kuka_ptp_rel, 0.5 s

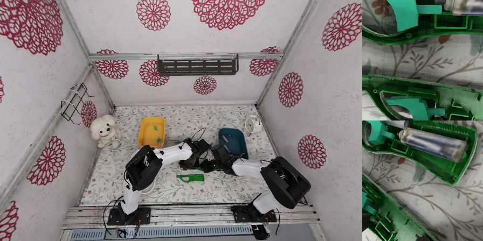R joints 35 89 32 4 -20 23, 248 -70 15, 29 58 -76, 38 -80 -47, 0. L joints -54 115 84 -55 -4 -54, 236 6 25, 8 1 -100, 1 -100 -1, 22. Camera -121 56 880, 64 -1 -77, -2 -100 0

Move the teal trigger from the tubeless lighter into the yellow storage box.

L: PTP_REL {A1 -0.07, A2 -0.22, A3 -0.29, A4 -0.11, A5 -0.12, A6 0.04}
L: GRIP(0.0)
